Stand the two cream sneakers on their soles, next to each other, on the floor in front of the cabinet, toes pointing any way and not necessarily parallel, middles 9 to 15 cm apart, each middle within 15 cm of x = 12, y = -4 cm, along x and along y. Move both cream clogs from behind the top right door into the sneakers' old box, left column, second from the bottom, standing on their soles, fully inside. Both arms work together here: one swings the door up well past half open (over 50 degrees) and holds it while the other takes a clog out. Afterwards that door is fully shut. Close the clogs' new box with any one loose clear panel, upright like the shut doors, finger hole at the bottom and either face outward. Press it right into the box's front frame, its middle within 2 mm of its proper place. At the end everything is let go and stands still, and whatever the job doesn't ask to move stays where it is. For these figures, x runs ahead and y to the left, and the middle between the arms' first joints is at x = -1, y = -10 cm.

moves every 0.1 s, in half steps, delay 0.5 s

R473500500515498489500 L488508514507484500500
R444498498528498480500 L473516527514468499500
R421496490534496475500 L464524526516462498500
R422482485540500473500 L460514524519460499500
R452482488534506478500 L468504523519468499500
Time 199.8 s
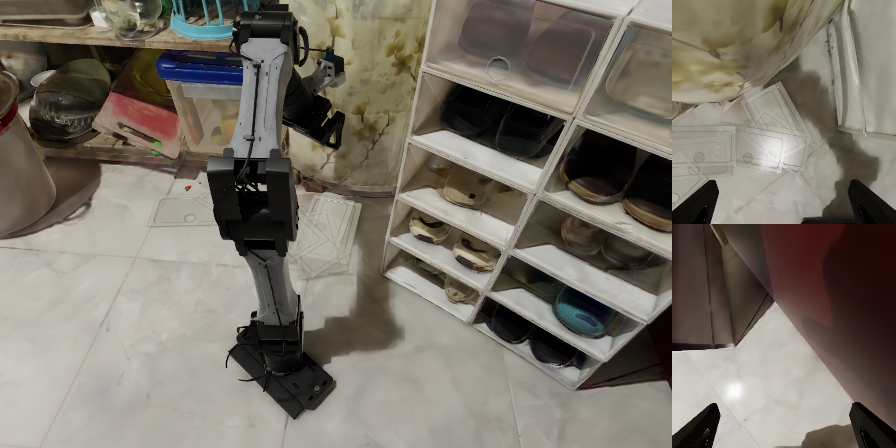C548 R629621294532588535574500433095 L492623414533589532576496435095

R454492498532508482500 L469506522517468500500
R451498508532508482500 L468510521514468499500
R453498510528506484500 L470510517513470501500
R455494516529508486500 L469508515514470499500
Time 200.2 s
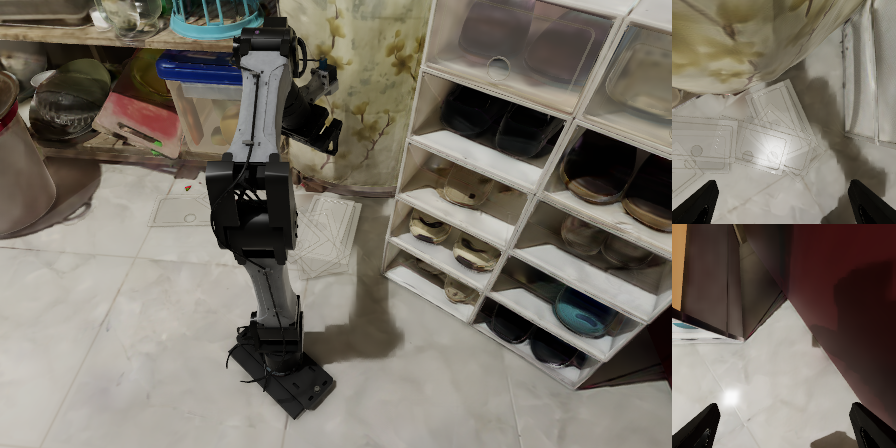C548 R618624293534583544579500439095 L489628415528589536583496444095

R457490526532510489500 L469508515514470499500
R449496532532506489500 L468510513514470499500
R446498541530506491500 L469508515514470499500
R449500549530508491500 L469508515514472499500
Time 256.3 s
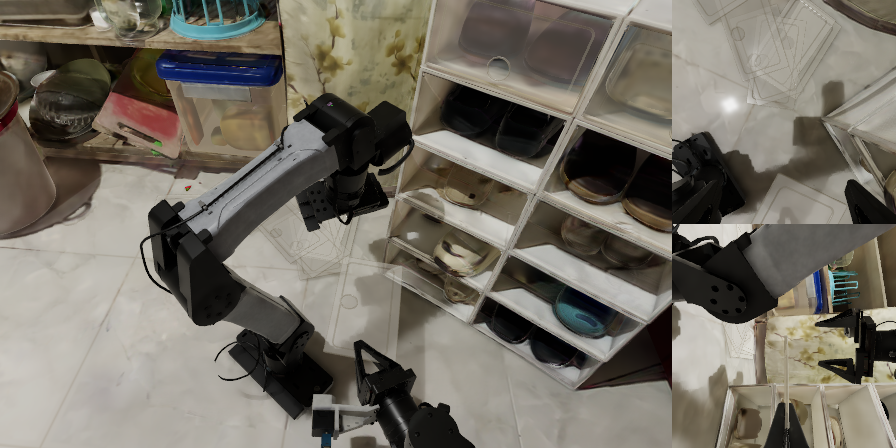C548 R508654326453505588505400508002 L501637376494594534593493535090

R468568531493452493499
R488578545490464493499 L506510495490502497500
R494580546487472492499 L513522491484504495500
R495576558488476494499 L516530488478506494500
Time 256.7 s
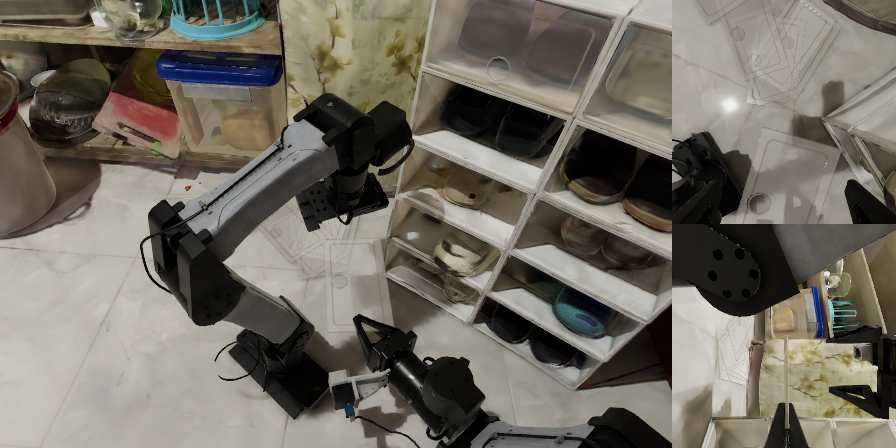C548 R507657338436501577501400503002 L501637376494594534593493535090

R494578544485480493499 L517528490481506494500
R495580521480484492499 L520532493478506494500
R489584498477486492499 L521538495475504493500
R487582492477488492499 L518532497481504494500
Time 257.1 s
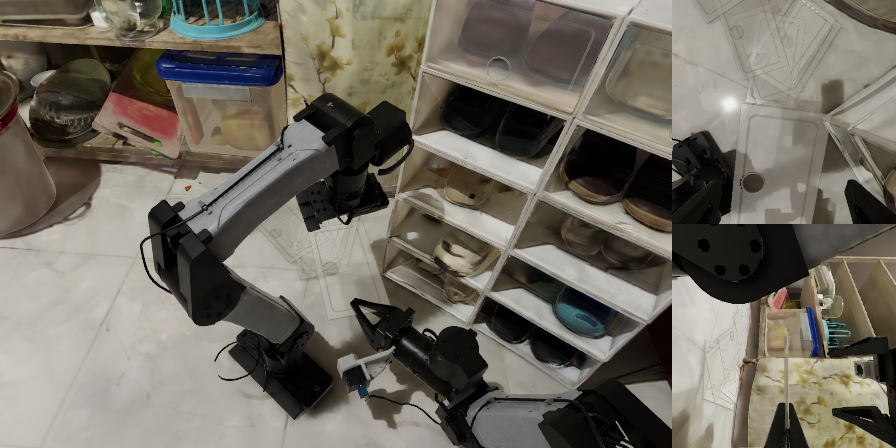C548 R506658347425497566501400497002 L501638376495595532593493536090

R485582493477490492499 L518532497481504494500
R486582495475490493499 L516528495483504493500
R488582497475490493499 L515530497481502494500
R490576497477492492499 L513522498486504495500
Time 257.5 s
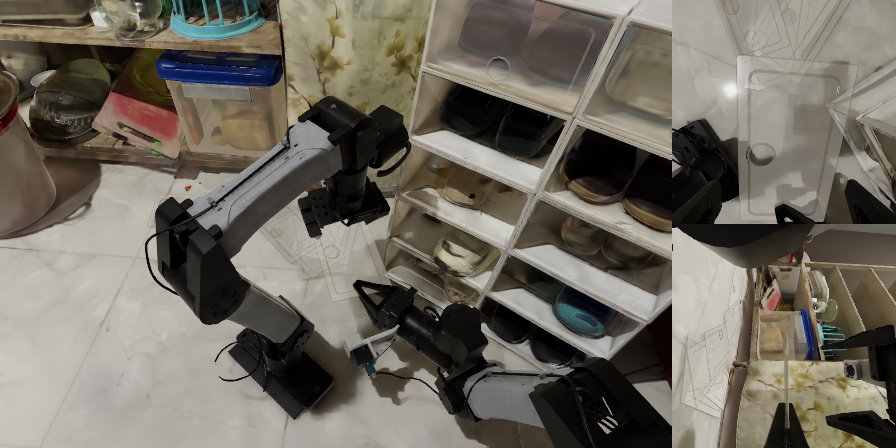C548 R508657354422493562502400492002 L502642374497598522594496535090

R493552497481496494499 L512518499489502495500
R497522500489498498499 L508516501490502497500
L506520501489500498500
L504522502488500501500
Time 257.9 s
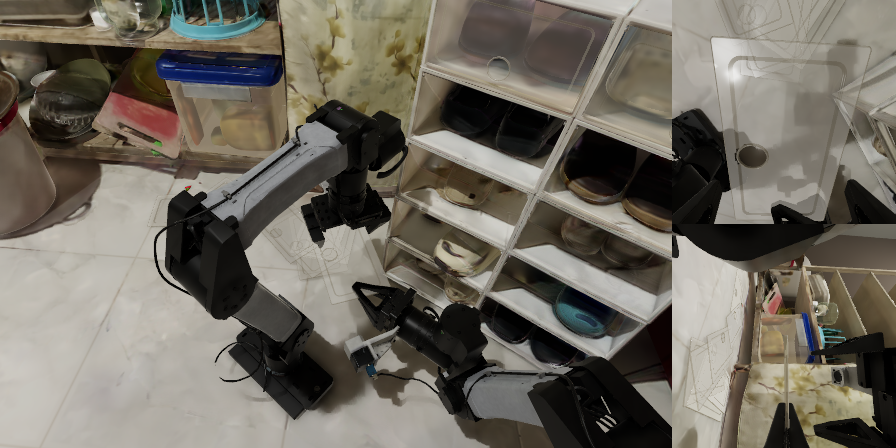C548 R507659354420495560501400493002 L504647373498599511594498535090

L504522499488500501500
L503518500490500500500
L503512500
L504506502
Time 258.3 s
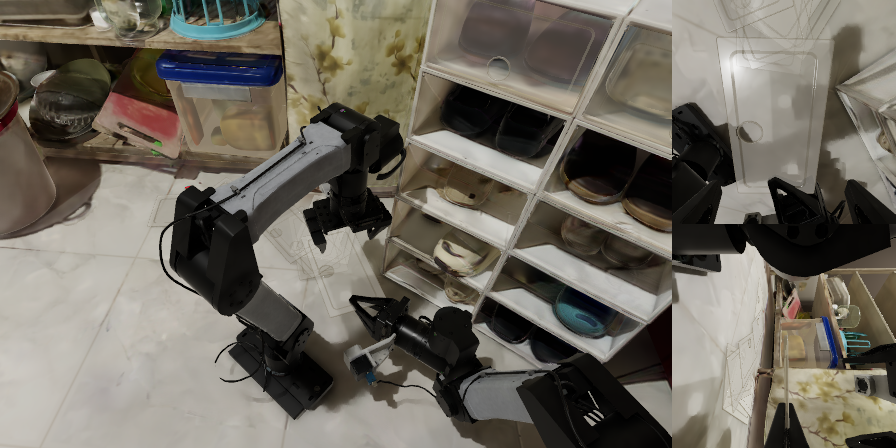C548 R506668353419503558498400503002 L504650372499600505594499535090

L504504502
L504504502
L502504503
L502504503
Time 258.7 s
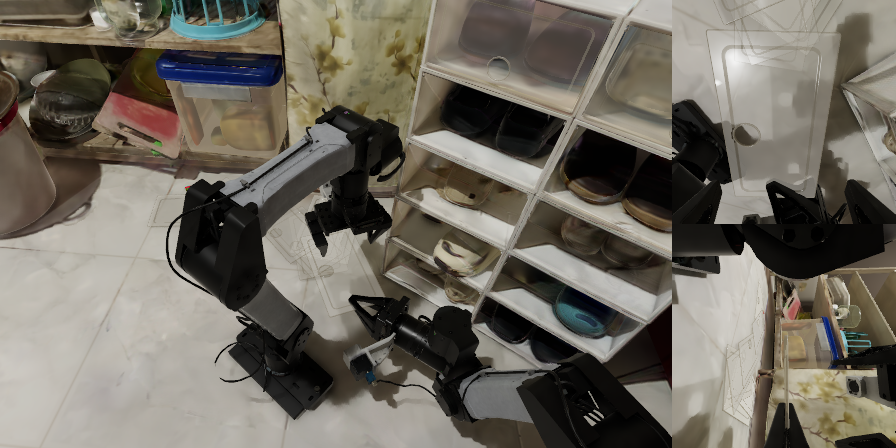C548 R506668353419503558499400503002 L505653372499600501594501535090

hold
hold
hold
hold
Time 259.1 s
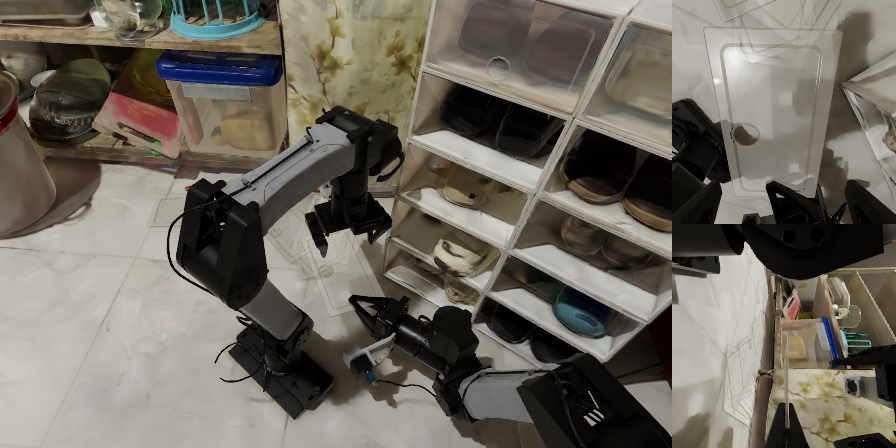C548 R506668353419503558499400503002 L505653372499600500594501535090

hold
L507522507503502498500
L515540517506502495500
L515538517508502494500
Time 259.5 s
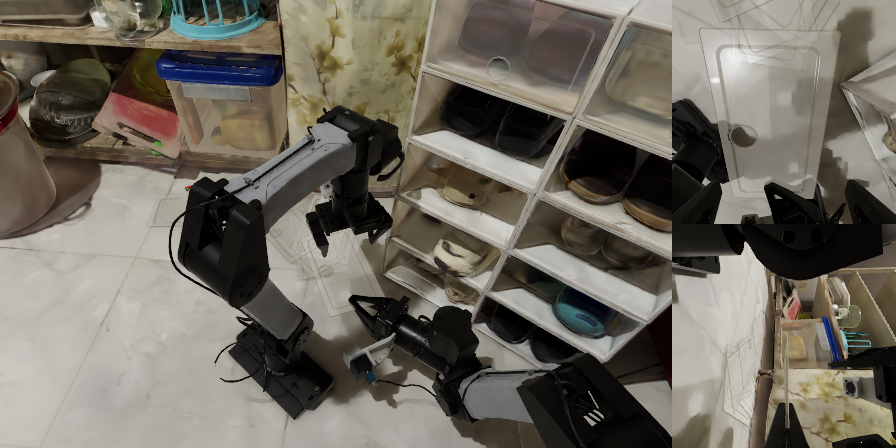C548 R506668353419503558499400503002 L505654372500600499594501535090

L516534515508504494500
L515530514506504495500
L510530507505504496500
L509518506
L508514504
L507512503503502498500
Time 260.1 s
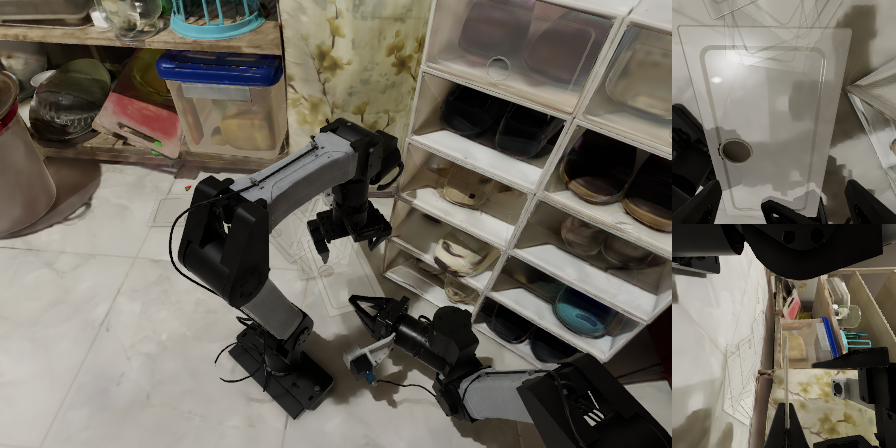C548 R506668353419503558499400503002 L506659373499600499594501534090

L503516500
L502514499502502499500
L502514499500502500500
L503512498
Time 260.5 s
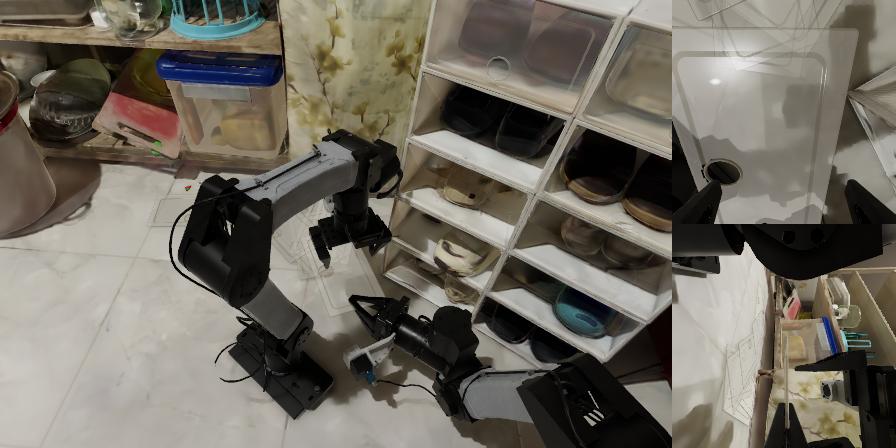C548 R506668353419503558499400503002 L506664374500600500594500534090

L503510498
L503506498
hold
L503498500502500499493
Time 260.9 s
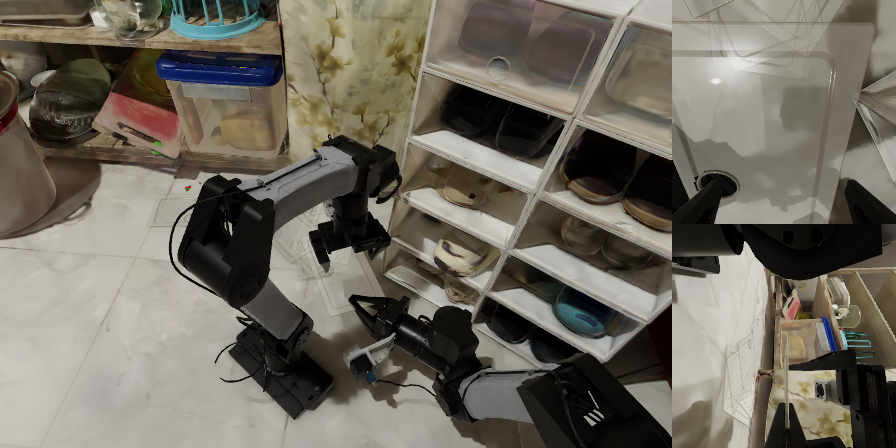C548 R506668353419503558499400503002 L506667373500600499594500534090

L503498500500500500493
L502498499500500500486
L502498499500500500486
L502498499500500500486
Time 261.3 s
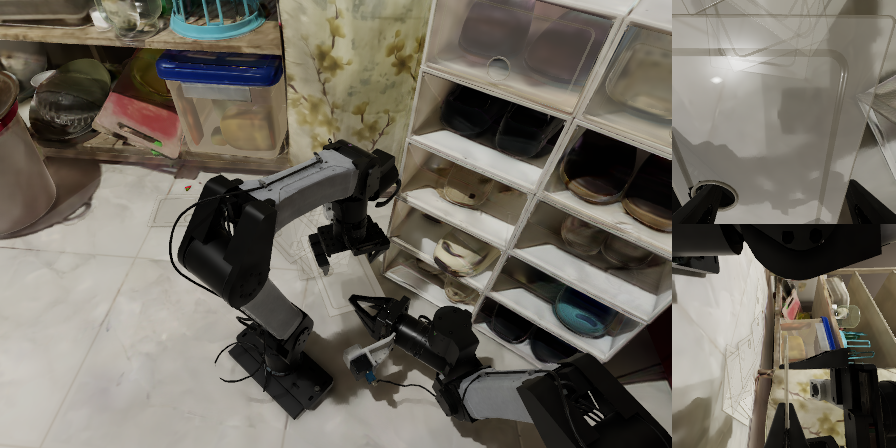C548 R506668353419503558499400503002 L506669373499600499594501534090

L502498499500500500486
L500498500501500502487
L500498500501500502493
L500498500501500502493
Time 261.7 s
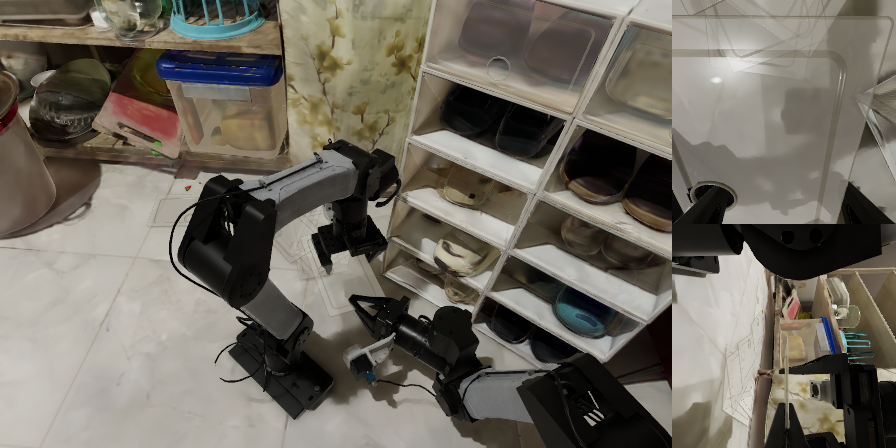C548 R506668353419503558499400503002 L506669373500600499594501534076

L500498500501500502493
hold
hold
hold
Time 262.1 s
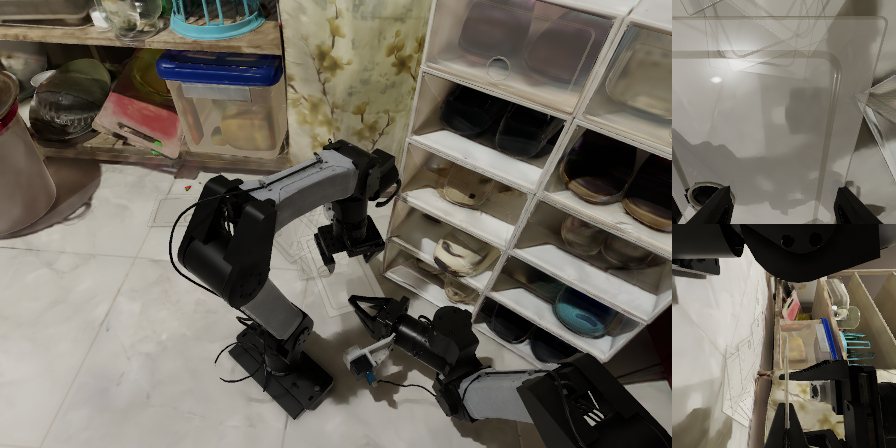C548 R506668353418503557499400503002 L506669373500600499594501534069

hold
hold
R502498499500500500526
R500498497503500500526
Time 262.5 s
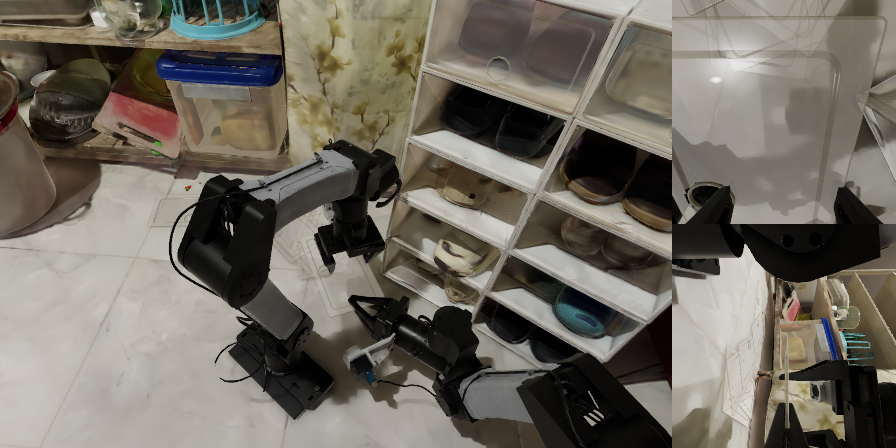C548 R506667353418503557499400503002 L506669373499600499594501534069

R512494489503500500520
R520494480503498500500 L498500504
R543498467498500501500 L495500504500500500490
R561490458498504504500 L494500505500502500490
R564476466491514511500 L476498515
R556468475486524518500 L459494525500500500490
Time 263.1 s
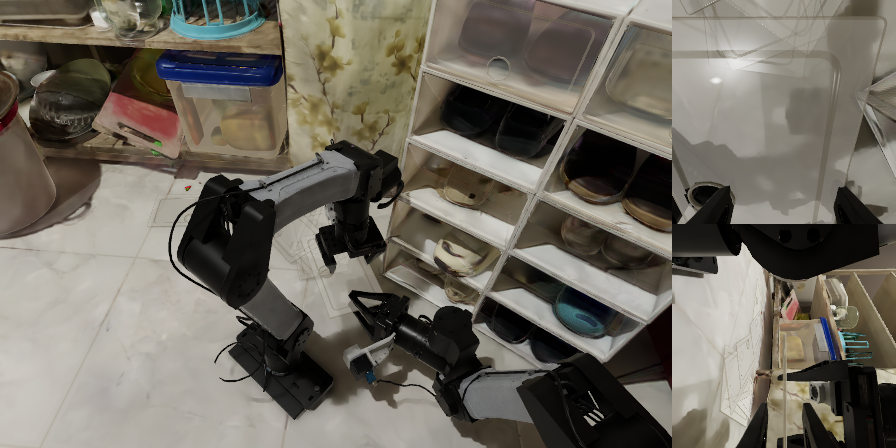C548 R506667353418501558499400502027 L506669373499600500594501533069

R535468480478530524500 L447492533500496500490
R527474483472538526500 L447490533502498499490
R516480478468538528500 L447490533502498499490
R514484478467540526500 L447492533500498500490
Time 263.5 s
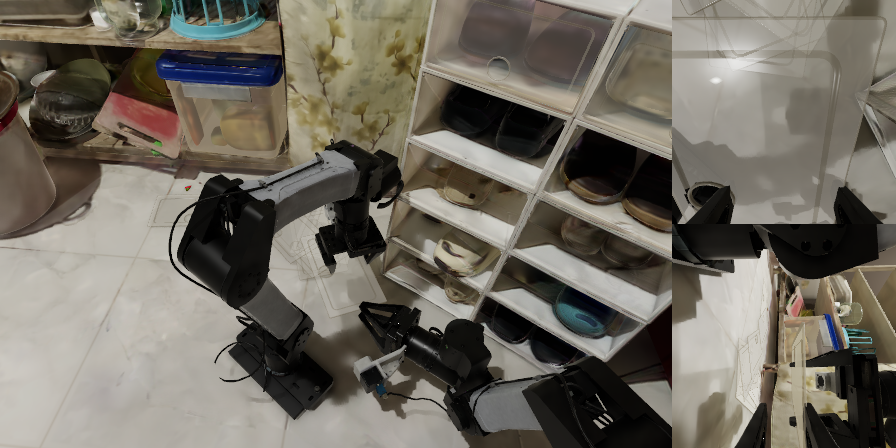C548 R512670349420504560498400504028 L506669373499600500594501533069

R518486480467540526500 L447492533500496500490
R523492481464542526500 L449494535500492500490
R524496482464542526500 L466496522
R523498481466540527500 L483498510
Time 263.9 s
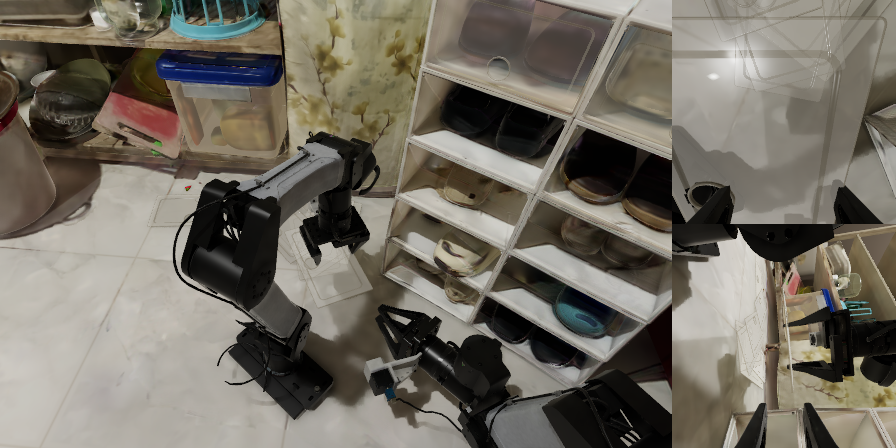C548 R518667346430504571508401512028 L498668378499600499592501539069

R524500482467540529500 L495500504
R524502482469540529500
R525502484473538532500
R525502487476538532500
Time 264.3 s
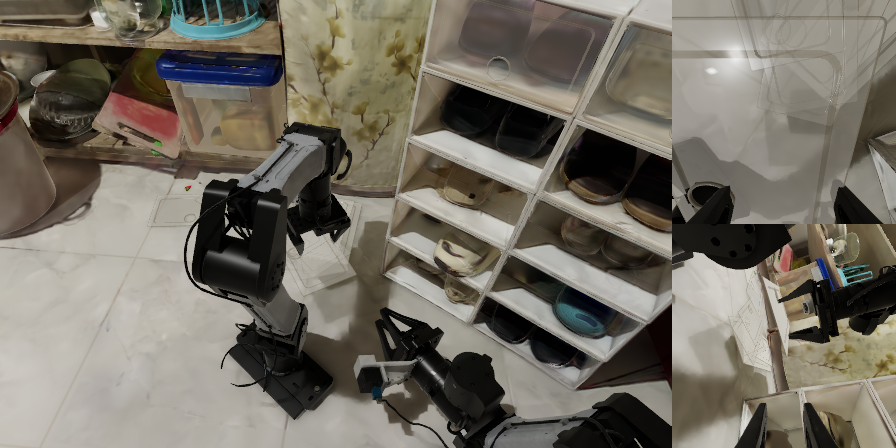C548 R519663342443505582522405521028 L489666384499600500589501546069

R526500491480538534506
R524496492483538537506
R522488496488538538510
R520480500492538540507
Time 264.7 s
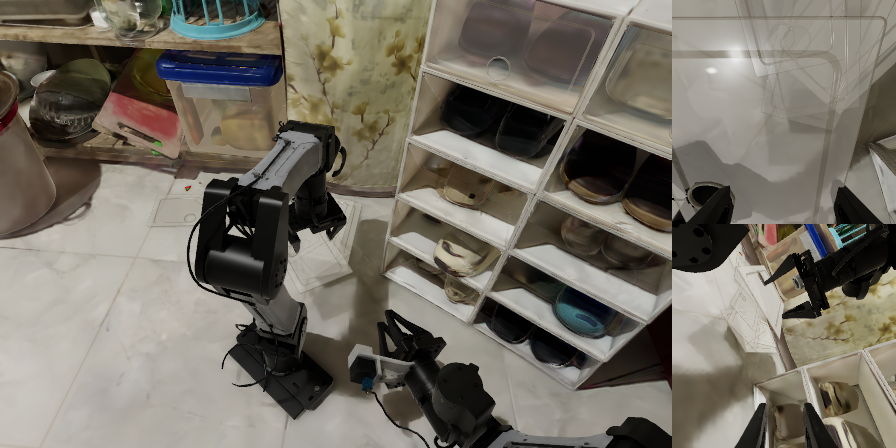C548 R520660340458509590539412527028 L488666384499600500589501545069

R516474505497538544511
R517478507500538544508
R517488510500538544511
R518500512500538542507
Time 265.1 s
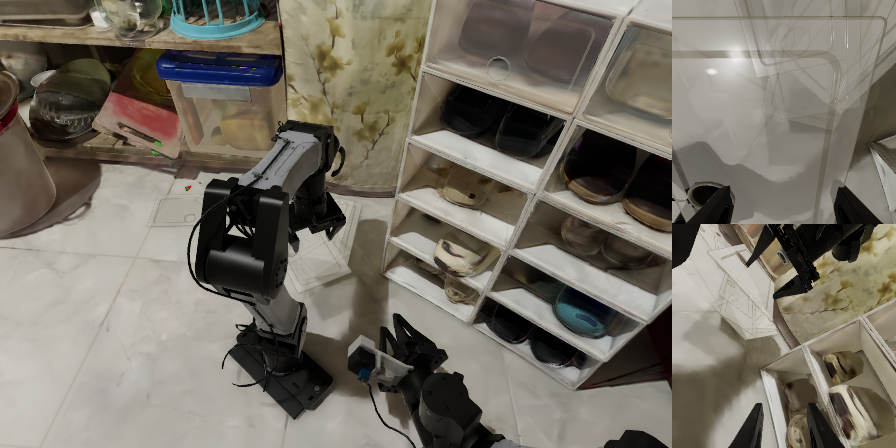C548 R522661338473512596556421525034 L488666384499600499589501545069

R517514513499538540511
R515516511499538540508
R515516511502538540511
R515516511502538540507
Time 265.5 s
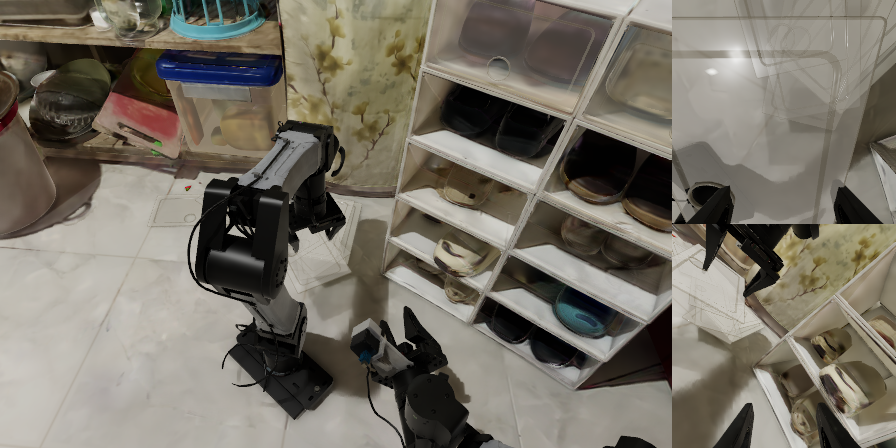C548 R524656339489507599574434513048 L488666384499600499590501545069

R515520511501538539511
R515522511500536537508
R514524509499536536511
R513528508499536536507
